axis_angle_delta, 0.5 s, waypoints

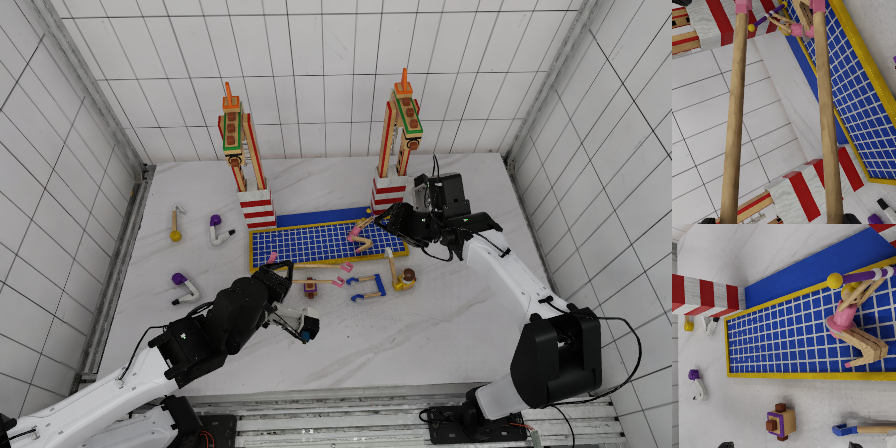R 386 -135 189, 46 60 -66, -3 -73 -68, 52. L 248 88 228, 79 -40 -47, -32 39 -86, 53. Camera -99 -2 933, 55 -2 -83, -4 -100 0

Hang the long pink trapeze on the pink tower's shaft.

right position: -2.4 1.5 -0.2; rotation: 0.18 0.91 -0.36 20.8; gripper: 4.8
left position: -0.7 -3.6 -2.0; rotation: -0.15 -0.92 0.36 21.9; gripper: 1.3
